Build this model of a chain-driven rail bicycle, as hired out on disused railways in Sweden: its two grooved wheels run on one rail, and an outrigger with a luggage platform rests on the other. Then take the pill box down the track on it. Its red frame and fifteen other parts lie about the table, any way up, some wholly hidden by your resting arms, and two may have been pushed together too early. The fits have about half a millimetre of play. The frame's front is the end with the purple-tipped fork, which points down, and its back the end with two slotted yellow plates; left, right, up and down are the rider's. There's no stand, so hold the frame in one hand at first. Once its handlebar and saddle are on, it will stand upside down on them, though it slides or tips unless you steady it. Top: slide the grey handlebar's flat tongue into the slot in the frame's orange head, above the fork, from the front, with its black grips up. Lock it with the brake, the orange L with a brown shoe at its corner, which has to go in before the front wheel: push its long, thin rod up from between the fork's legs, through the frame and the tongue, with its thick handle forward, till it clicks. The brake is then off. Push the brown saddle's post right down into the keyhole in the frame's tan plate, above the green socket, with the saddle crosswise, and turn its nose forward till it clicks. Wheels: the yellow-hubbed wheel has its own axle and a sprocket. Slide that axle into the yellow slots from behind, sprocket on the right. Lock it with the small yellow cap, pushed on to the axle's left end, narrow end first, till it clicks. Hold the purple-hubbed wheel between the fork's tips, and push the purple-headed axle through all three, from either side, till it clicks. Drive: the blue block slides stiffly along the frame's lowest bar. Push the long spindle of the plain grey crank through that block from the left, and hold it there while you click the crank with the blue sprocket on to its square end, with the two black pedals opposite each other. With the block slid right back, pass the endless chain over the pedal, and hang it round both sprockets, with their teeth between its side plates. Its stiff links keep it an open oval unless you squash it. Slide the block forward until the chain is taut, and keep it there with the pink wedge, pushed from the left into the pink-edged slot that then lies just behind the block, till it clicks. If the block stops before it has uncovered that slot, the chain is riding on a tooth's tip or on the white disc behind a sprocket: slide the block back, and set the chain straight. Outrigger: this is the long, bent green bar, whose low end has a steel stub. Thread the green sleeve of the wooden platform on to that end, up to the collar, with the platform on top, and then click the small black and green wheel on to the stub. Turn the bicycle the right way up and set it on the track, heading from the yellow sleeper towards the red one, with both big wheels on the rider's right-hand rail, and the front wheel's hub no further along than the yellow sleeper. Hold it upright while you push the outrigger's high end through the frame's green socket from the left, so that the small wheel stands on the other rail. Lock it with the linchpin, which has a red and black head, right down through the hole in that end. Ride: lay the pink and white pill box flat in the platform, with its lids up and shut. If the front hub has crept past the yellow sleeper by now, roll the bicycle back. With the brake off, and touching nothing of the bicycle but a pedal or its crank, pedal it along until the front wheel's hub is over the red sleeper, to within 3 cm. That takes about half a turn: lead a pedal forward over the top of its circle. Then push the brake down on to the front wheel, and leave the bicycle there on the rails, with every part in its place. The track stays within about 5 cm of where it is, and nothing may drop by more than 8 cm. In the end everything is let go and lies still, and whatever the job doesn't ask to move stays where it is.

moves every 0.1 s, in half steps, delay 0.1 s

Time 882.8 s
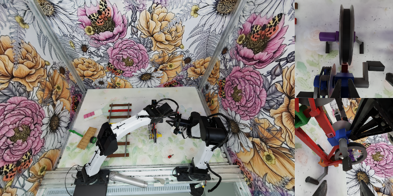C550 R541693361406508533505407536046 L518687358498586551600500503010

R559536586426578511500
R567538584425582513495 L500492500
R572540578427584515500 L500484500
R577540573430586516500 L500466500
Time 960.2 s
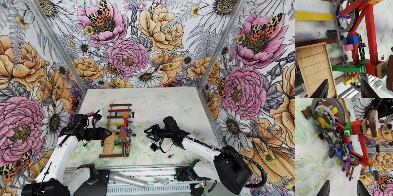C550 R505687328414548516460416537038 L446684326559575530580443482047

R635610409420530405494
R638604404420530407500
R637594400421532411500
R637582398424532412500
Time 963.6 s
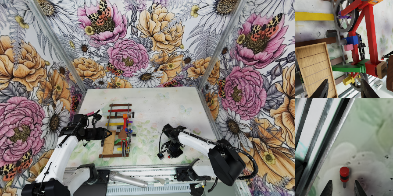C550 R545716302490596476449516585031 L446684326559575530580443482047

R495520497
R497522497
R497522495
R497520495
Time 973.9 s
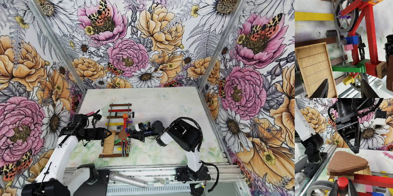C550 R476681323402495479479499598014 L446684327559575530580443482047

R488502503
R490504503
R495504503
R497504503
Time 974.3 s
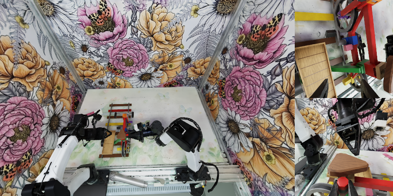C550 R475681323402495479479499598014 L446684327559575530580443482047

R497504503
R497504503
R496504501
hold
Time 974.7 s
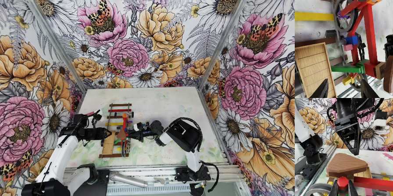C550 R474681323402495480480500598014 L446684327559575530580443482047

hold
hold
hold
hold
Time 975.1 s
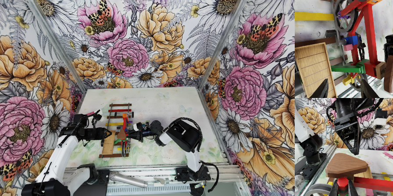C550 R474681323402496480480500598014 L446684327559575530580443482047

hold
R500502500
R498504501501500498490
R496504499503500495490
R494506500
R496500499
R498496499
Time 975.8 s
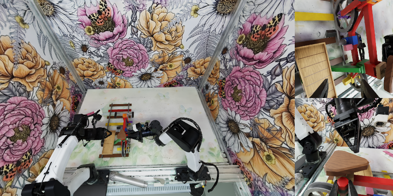C550 R473683323402498480480500598014 L446684327559575530580443482047

R500494500
R500492500
R502492499
R502490499
R502490499
R502490499
R502490499
R502490499
R502490499
R502492499
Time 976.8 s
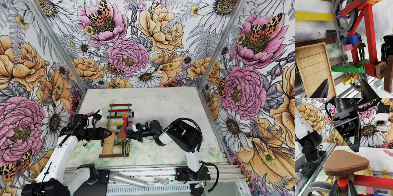C550 R473683323402499480480500598014 L446684327559575530580443482047

R500496500
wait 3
R500504500
R500506500500498500490
R500512500
R500518500502496499490
R500524500
R500530500
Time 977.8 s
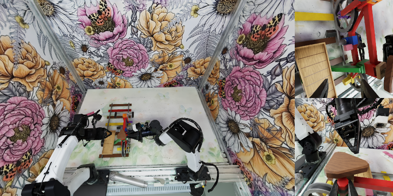C550 R473682323402498480480499598014 L446684327559575530580443482047

R499532498
R499530498
R499522498
R501518498
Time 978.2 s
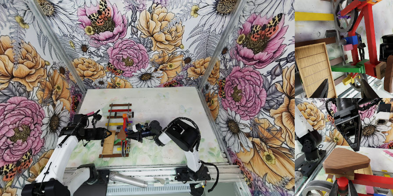C550 R473684323402498479479499598014 L446684327559575530580443482047

R501516498
R501516496
R499516496
R501516498
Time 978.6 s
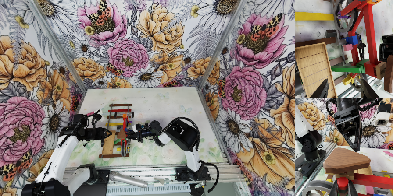C550 R473684323402498479479498598014 L446684327559575530580443482047

R501516498
R501510498
R499504498
hold
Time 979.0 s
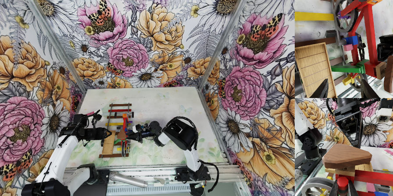C550 R473686323402498478479498598014 L446684327559575530580443482047

hold
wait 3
R500502500
R500504500
R500506500
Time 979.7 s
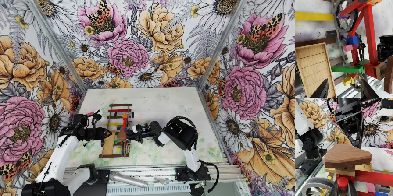C550 R473686323403498478478498597014 L446684327559574530580443482047

R500508500
R500506500
hold
hold
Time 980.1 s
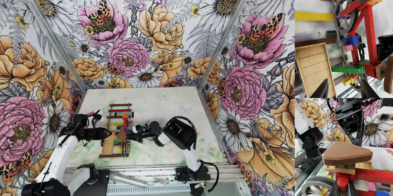C550 R473687323403498478478498597014 L446684327559574530580443482047

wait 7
R500502500
R500504500
R500506500
R500506500
R500506500
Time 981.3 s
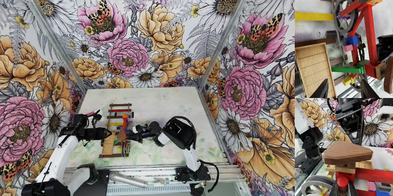C550 R473688323403498478478498597014 L446684327559574530580443482047

hold
hold
hold
hold
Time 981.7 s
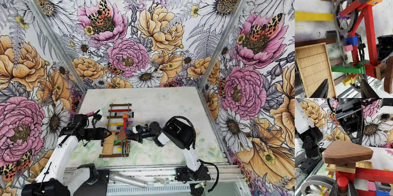C550 R473688323403498478478498597014 L446684327559574530580443482047

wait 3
R501502502500500500532 L488496518504506507505
R499500502500502500532 L477492537506510515505
R499500502500500500524 L447488576512522532507
R499496502 L423488601518530547500
R499496502 L402498614519540557506
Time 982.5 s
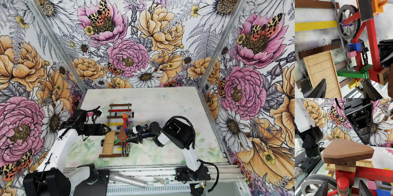C550 R473689323403498477478498597044 L442683335556578530583449477055

R498496501 L393510613516546562500
R507494502 L385526606510552563507
R514494505 L381536599506556563505
R531496508 L377550590499560560507
